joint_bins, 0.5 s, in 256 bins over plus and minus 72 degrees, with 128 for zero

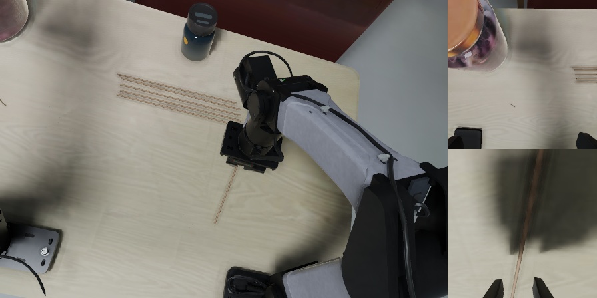R joints 26 95 58 -56 0 29, 230 -132 40, -6 -2 -100, -5 -100 2, 25. L joints 13 77 99 -84 6 11, 279 301 306, 46 1 -89, 2 -100 -1, 92. Camera -7 7 702, 36 -14 -92, 18 -96 22

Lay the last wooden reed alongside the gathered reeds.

128 128 128 128 129 128 72 128 128 128 128 128 128 255
